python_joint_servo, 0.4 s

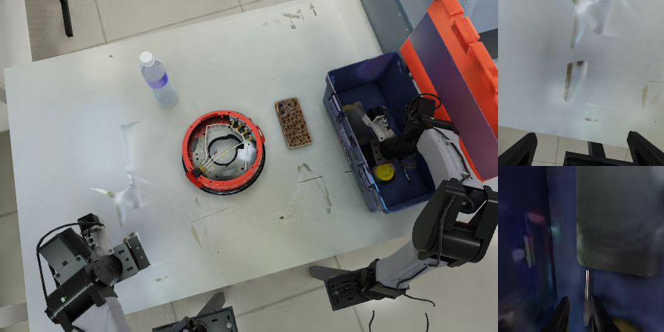R joints -28 108 72 -53 -20 -30, 325 -336 33, 17 30 -94, 4 -95 -30, 23. L joints 26 70 65 -70 5 14, 219 326 162, 24 4 -97, 20 -98 1, 89. Camera 153 49 949, 24 -7 -97, -26 -97 0
right.servo_j([-0.495, 1.888, 1.254, -0.923, -0.344, -0.517])
right.gripper.move(0.023)
left.servo_j([0.453, 1.228, 1.129, -1.225, 0.080, 0.244])
left.gripper.move(0.089)

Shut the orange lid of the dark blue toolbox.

right.servo_j([-0.497, 1.773, 1.581, -1.328, -0.335, -0.510])
right.gripper.move(0.024)
left.gripper.move(0.090)
